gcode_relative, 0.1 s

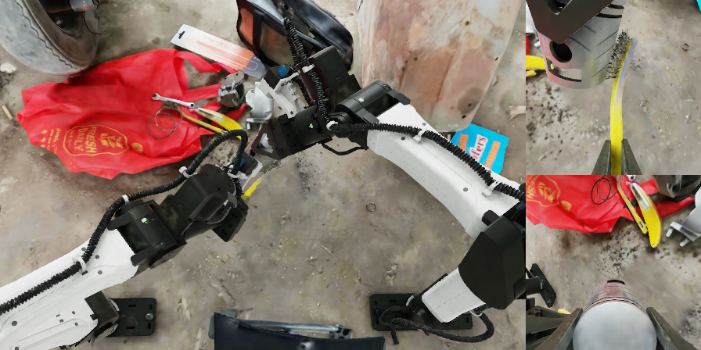R 306 -5 147, 3 63 -78, 50 -68 -53, 57. L 206 44 116, 39 -53 -75, -68 -72 15, 9. Camera 32 38 834, 29 -5 -96, -2 -100 4

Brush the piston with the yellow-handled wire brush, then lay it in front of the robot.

T1 G91 G1 X-0.3 Y0.3 Z-0.1 A0.0 B0.0 C0.0 S16.6
T2 G91 G1 X4.4 Y1.2 Z-0.1 A-0.1 B0.1 C-0.1 S0.0
